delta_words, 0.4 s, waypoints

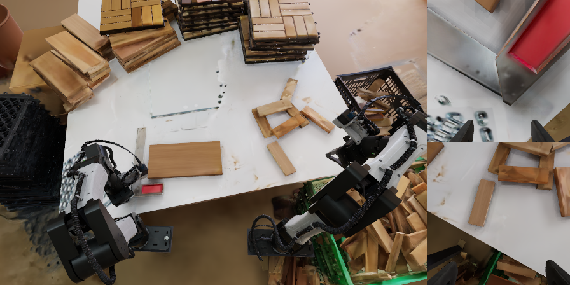R 367 662 334, -36 83 42, 77 1 64, 84. L -330 831 244, -1 100 2, 62 2 -78, 55. Camera 871, -2 88 47, 100 2 0

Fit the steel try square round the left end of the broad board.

R right 0 close 1 L left 6 down 22 near 12 tipnear 1 ccw 10 tipright 1 close 11
